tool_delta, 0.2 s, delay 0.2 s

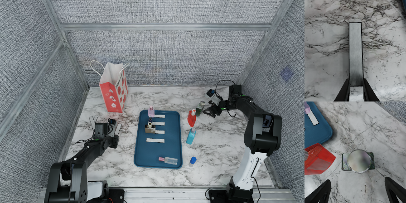R 335 792 592, -56 71 42, 60 0 80, 85. L -233 854 415, 9 83 55, 98 1 -19, 22. Camera 896, -1 78 63, 100 1 0

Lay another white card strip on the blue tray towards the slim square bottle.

R500500500500500500501 L502525489484503517496
